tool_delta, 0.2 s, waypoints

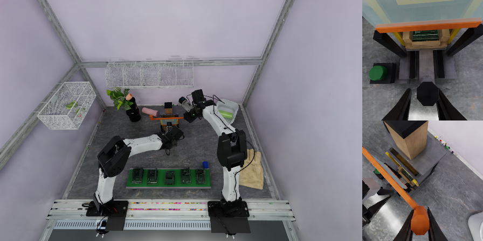R 19 700 600, -45 80 40, 67 1 74, 18. L -93 828 520, -7 76 64, 100 7 2, 41. Camera 884, -1 77 63, 100 2 0

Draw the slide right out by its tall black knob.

R507501492499503501482 L525504489498509494498
